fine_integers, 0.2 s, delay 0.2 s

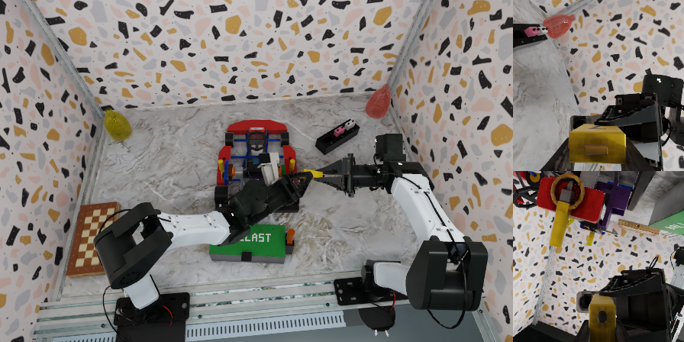R 257 -173 214, 27 92 -29, -94 18 -29, 18. L 254 -135 215, 53 -84 -7, -32 -27 91, 36. Camera -157 17 910, 54 -3 -84, -8 -100 -2
25696,-17308,21423,-13755,13402,6712,1783,25397,-13467,21514,16878,1141,7523,3602

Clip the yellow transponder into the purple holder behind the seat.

25683,-17305,21414,-13756,13396,6722,4964,25403,-13463,21609,16842,1086,7594,2586
